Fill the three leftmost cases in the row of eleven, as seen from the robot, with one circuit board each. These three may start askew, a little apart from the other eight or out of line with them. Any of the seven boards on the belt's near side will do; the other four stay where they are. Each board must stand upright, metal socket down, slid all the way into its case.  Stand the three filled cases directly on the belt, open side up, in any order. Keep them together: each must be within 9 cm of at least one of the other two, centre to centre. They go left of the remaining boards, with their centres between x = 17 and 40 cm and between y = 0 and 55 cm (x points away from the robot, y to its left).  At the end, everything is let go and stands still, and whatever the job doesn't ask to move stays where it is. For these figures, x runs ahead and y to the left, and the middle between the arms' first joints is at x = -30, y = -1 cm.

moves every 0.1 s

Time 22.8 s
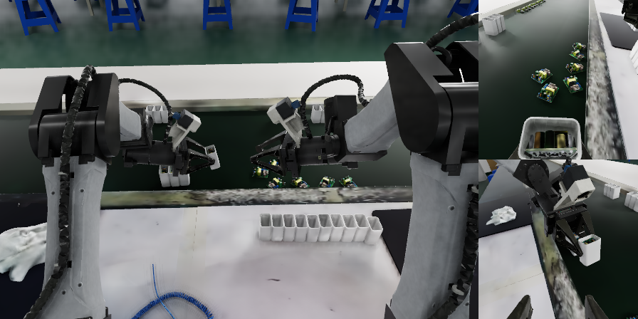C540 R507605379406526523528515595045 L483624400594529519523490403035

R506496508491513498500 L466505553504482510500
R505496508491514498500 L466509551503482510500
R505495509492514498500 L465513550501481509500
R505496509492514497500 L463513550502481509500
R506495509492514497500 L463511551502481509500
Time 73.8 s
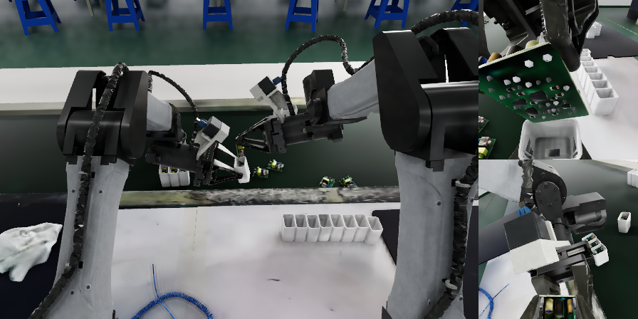C540 R499597382404528508519539590030 L502616379597522490490500400035

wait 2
R500501501
R499501501
R497502502
R496503502
R498507503
R500510503
R501514503
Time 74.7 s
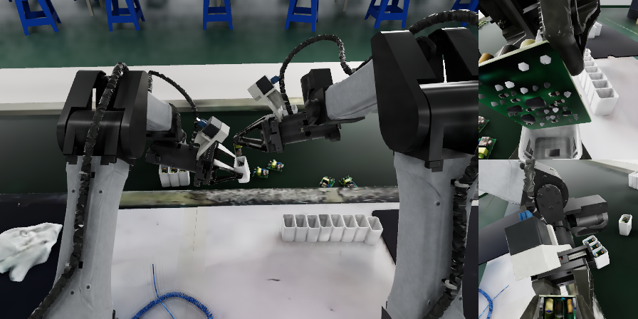C540 R497596382404527508518538591030 L502616380597522490490500400035

R501515503
R502517502
R502520503
R502521502
R502520502
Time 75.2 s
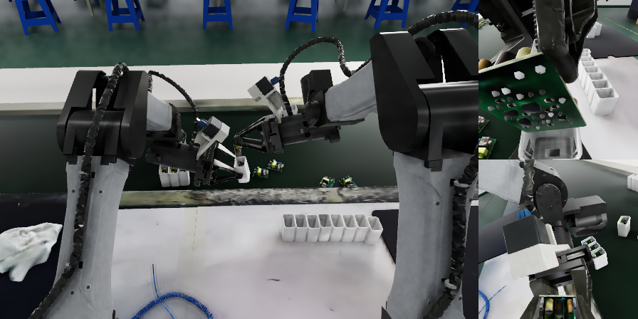C540 R497597382404527509518536591030 L502616380597522490490500400035

R502519502
R502517502
R502517502
R502515501
R502509501
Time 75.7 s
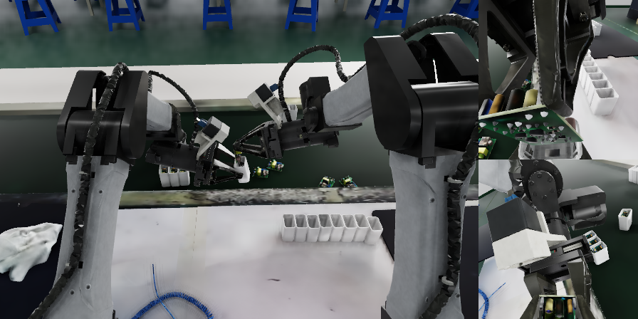C540 R497601382404527508518539590030 L502616380597522490490500400035

R502503501
R501500502
hold
R501500501502500500500
R501501502
R501502502503499500500
R501503502504499499500
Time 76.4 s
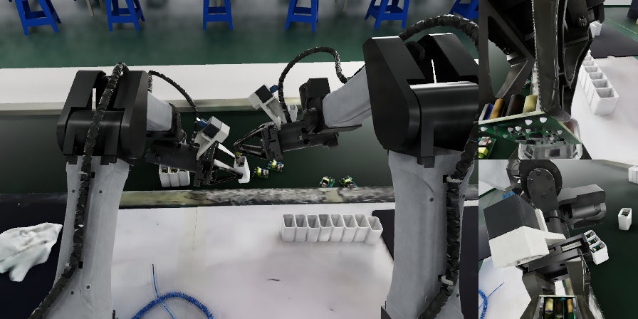C540 R497602382404527508518538591030 L502616380597522490490500400035

R501503502508498499500
R501501503512497499500
R501501502517496498500
R501502501521495498500
R501503500523495498500
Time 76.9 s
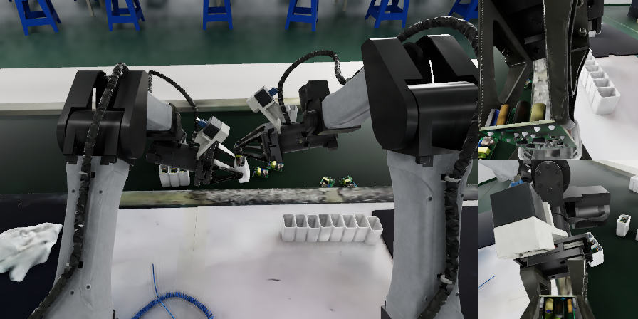C540 R497603382404527507514525596030 L502616380597523491490501401035

R500505498523495498500
R500505498521496498500
R499505498517497498500 L500499498
R499503499513498498500
R499503499509499498500
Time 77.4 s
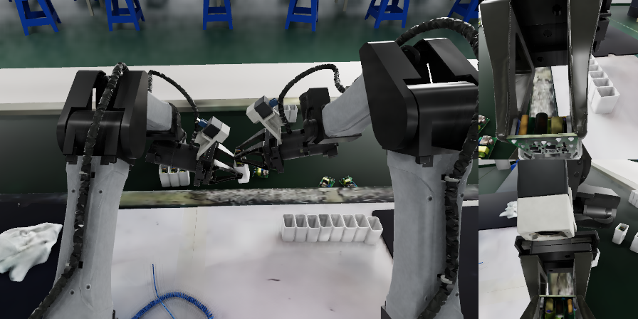C540 R498606380404527508510508599030 L502617380597523490490500401035

R500503499507500499500
R500502500506500499500
R500501500504500499500
R500499500504500500500
R500499500503500500500
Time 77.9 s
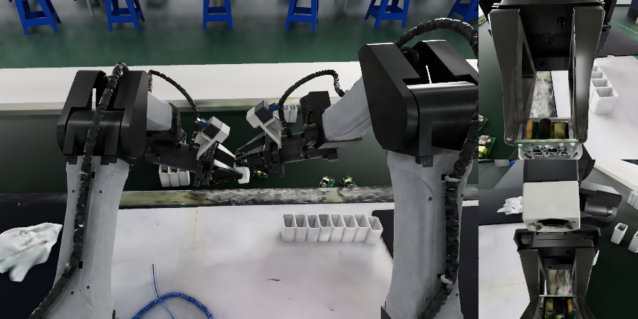C540 R498607380404527509510504599030 L502616379597523490490499401035

hold
R500498501
R500498501
R500498501
R500498500
hold
hold
R500498501
R500498501
R500498501
R500498501
R500498501
R500498501
R500498501
hold
R500498501
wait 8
R500499500500500500516
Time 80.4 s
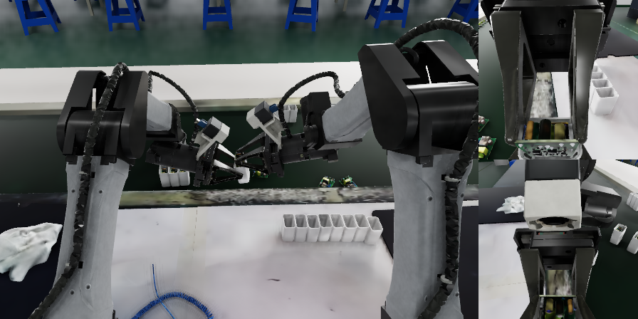C540 R498607380404527509510503599032 L502616379597522490490500400035

R500499500500500500516
R500499500500500500510
R499498499
R499498499
R499498499
R500497499
R502496499
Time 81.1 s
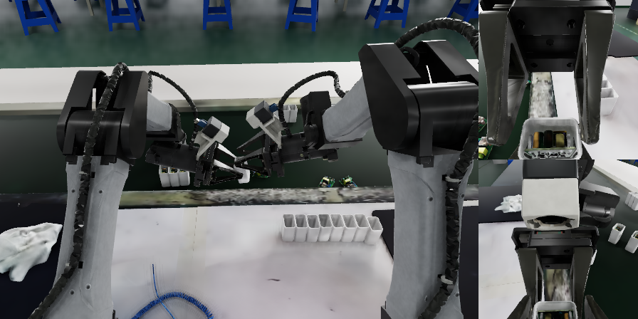C540 R498607380404528510511502599044 L502616379597522490490500400035

R506492498 L493500505500498501500
R511488498 L487500509499495502500
R516486496499499500500 L475500517499491503500
R522486496498500499500 L465499524500488504500
R521489494497500500500 L465495527502488505500
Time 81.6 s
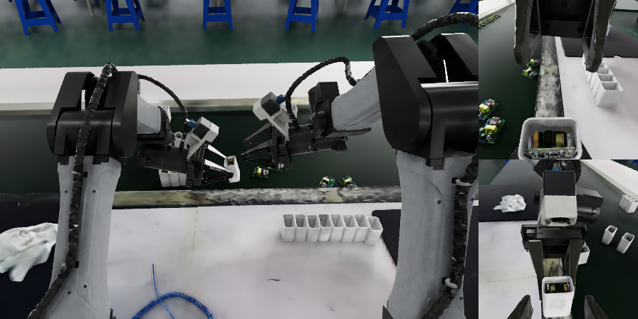C540 R503602381405529512512499599044 L495618383598522498499495400035

R521493492495499498500 L464493528503487506500
R521497491494499496500 L464493528502487507500
R524498491493500495500 L462494530502486507500
R518502490493500496500 L472495525503490506500
R519507490492501493500 L471496525503489507500
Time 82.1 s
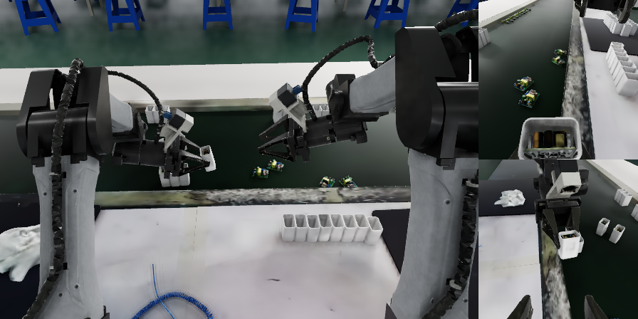C540 R510599381407533512513500599044 L482617391596525513515494401035

R520507491492502490500 L469495527502488507500
R524507494492503487500 L463494531502486508500
R520507494493503490500 L470493526503489507500
R518507493492503491500 L467492528504488507500
R516508492492502491500 L466490530504488508500
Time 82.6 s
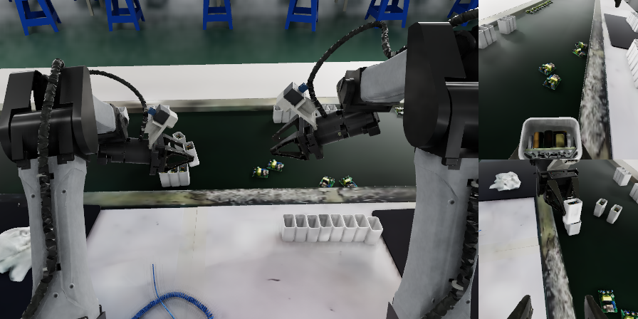C540 R517600381411544513516502599044 L471619397592530524528490405035

R519507494492503490500 L460489535504486509500
R515505495494502492500 L468488530505489508500
R512506494494502494500 L465488532506488508500
R509505493494501495500 L464491532505487508500
R509504494494501495500 L459490537504485509500
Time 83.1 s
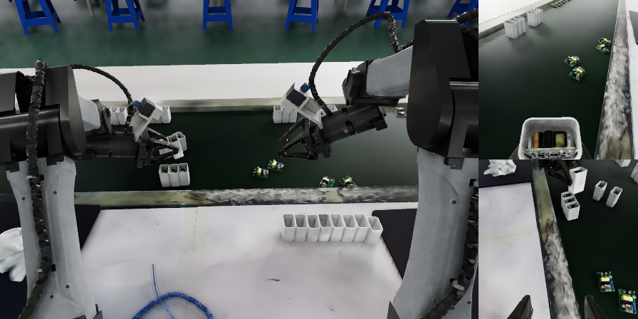C540 R521602381416553513518504598044 L460618403587535535541490409035

R508502495495501497500 L466491532505488508500
R506502495496501498500 L463493532504487508500
R503503494496501499500 L462497532503486508500
R502503495496501500500 L457499535502484508500
R502502495496500500500 L454506536502483508500
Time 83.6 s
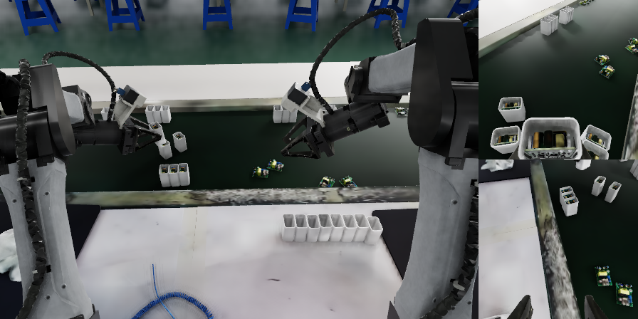C540 R523601381418556514519503598044 L447614413578539549555494417035

R502503494496500501500 L455516535501484508500
R502503495496500501500 L466527527501487507500
R501502497 L477534521502491506500
R500502498 L486536516503494505500
R499502499 L489538513503496505500
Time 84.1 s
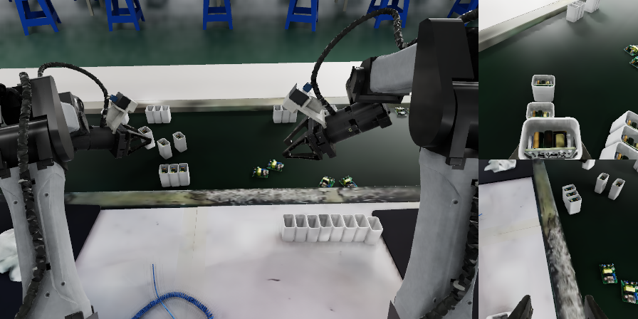C540 R524602379418556512519506598044 L439622418571543556564494423035

L491529511503496504500
L491527510503497504500
L492524510504497504500
L492525510504497504500
L492521510504497504500
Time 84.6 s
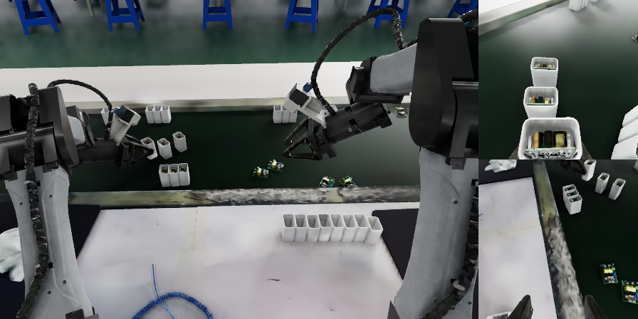C540 R524602379418556512519506598044 L438632419571543556564494423035

L492519509504497504500
L492516509504497504500
L492516508504497504500
L493518507503497504500
L493519507502497504500
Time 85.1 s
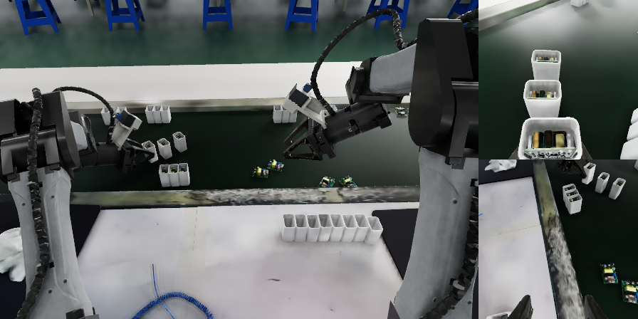C540 R524602379418556512519507598044 L438635419570543557564496423035

L493519507502497504500
L493519507502497504500
L492515508503497504500
L492511508503497504500
L492508508503497504500
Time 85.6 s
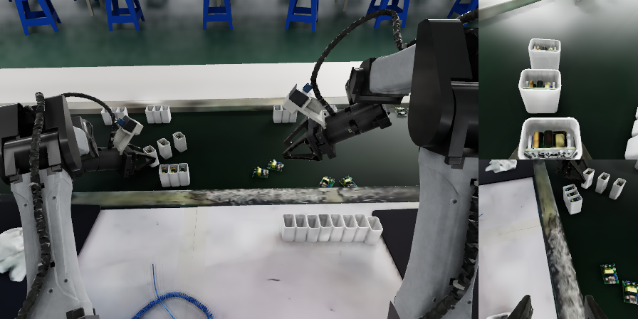C540 R523602379418556512519507598044 L438639419570543556564495424035

L493507508503497504500
L492507508503497504500
L492507508503497504500
L494507507502498503500
L495504505502498502500
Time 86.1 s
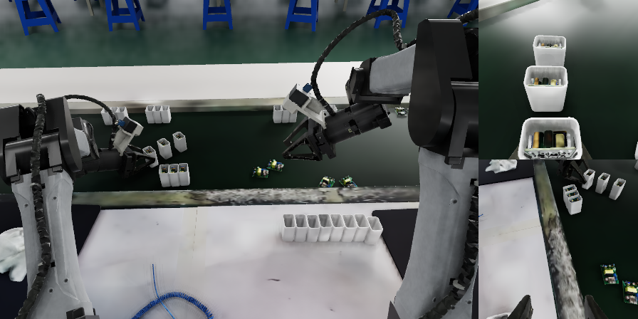C540 R523602379418556512519507598044 L437640420569543558565498424035

L496502504
L497502503
L498502501
hold
hold
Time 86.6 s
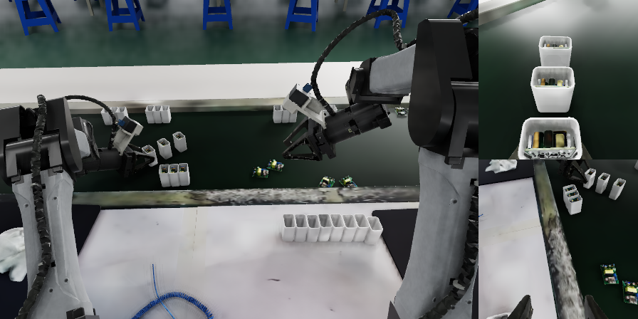C540 R523602379418556512519507598044 L437640421568543559566500425035

hold
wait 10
L500501499499500500529
L500501499499500500529
L501499499500501500516
L503493502
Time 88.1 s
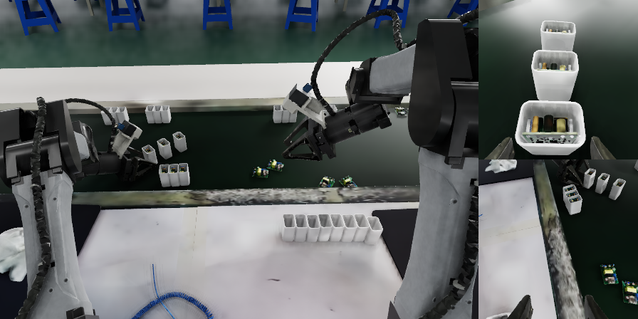C540 R523602379418556512519507598044 L435643420567546559568496426063

L504490503503502500500
L504490504504502500500
L503486504504502500500
L501482504505502500500
L498471505507502501500
L497460506509502502500
L493445503509502502500
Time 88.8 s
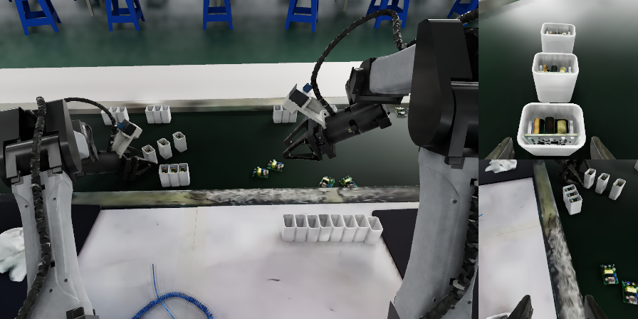C540 R523602379418556512519507598044 L435641420566546559567498426063

L489432499508502502500
L486432491505501500500
L486440483501501498500
L490457480498501497500
L495471479496502496500
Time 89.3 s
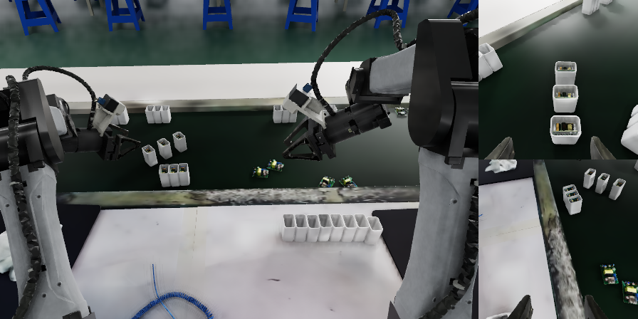C540 R523602379418556512519507598044 L429623419565544562568503427063

L501481484496502497500
L504485490498502497500
L504482495
L503481497503502499500
L502480498503502499500
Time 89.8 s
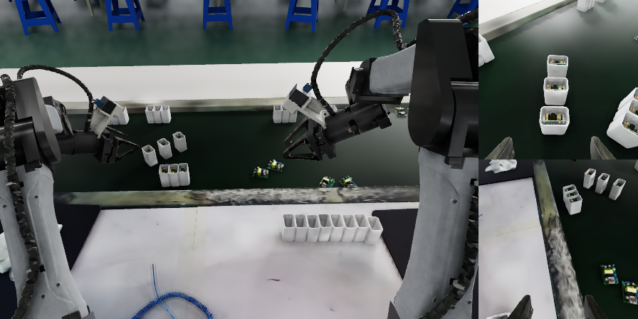C540 R523602379418556512519507598044 L429623415567546559567496426063

L502480499504502499500
L501481500504501500500
L500486500503501500500
L500494500
L500502499
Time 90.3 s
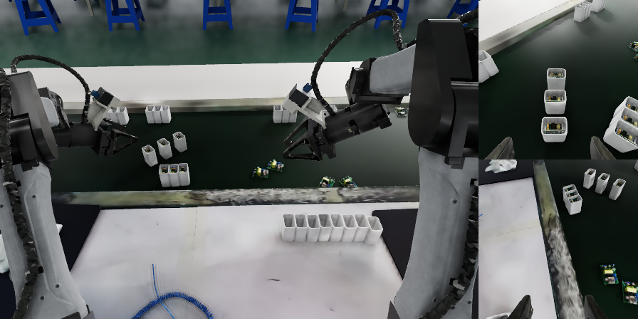C540 R523602379418556512519507598044 L430617415568543559566500425063

L500506499
L499505499
L499505499
L499505499
L500505500
L500505500
L501505500
L500504500
L500504500
L500504500
L500504500
L500504500
L500504500
L500504500
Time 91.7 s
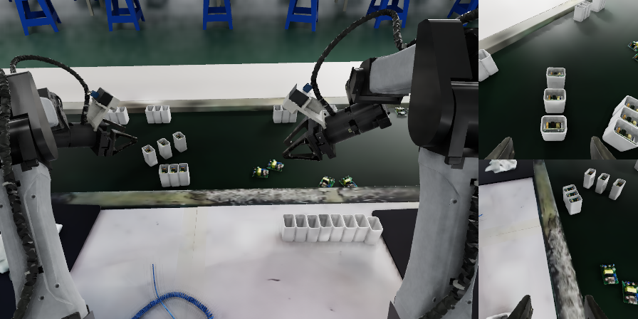C540 R523602379418556512519507598044 L429617415568544559566499425063

L501503500
L500502500
hold
hold
hold
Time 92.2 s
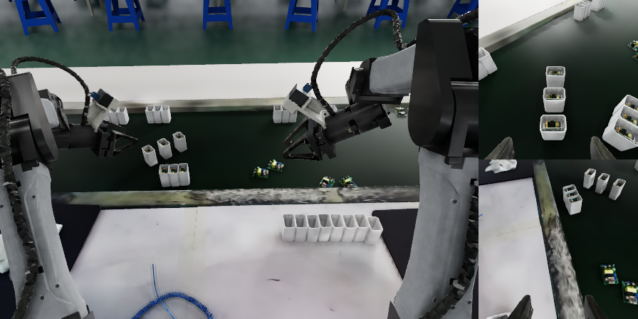C540 R523602379418556512519507598044 L429618415568544559566499425063

hold
hold
hold
hold
hold
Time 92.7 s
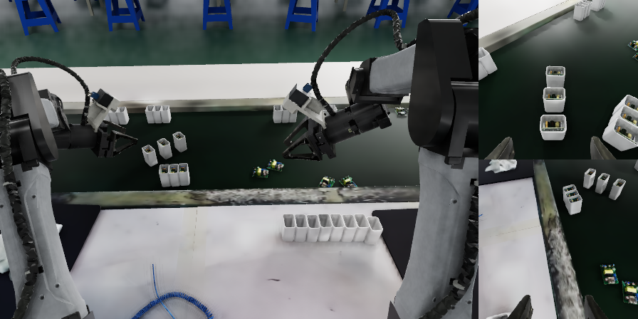C540 R523602379418556512519507598044 L429618415568544559566499425063

hold
hold
hold
hold
hold
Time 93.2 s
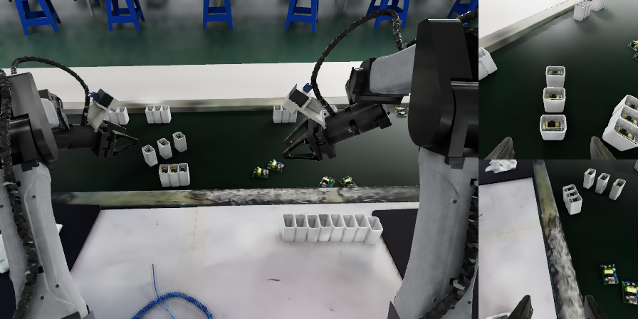C540 R523602379418556512519507598044 L429618415568544559566499425063

done
